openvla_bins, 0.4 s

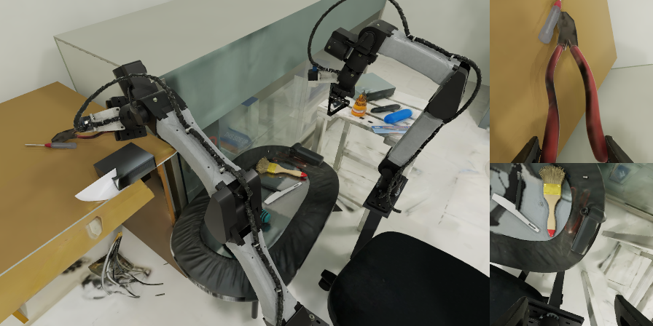R 276 -181 977, -27 66 70, 25 -65 72, 72. L -329 -101 770, -72 5 69, -20 -97 -14, 53. Camera 795, 0 -74 -67

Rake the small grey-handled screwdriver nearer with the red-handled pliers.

128 128 128 128 128 128 198 131 129 127 132 125 127 32
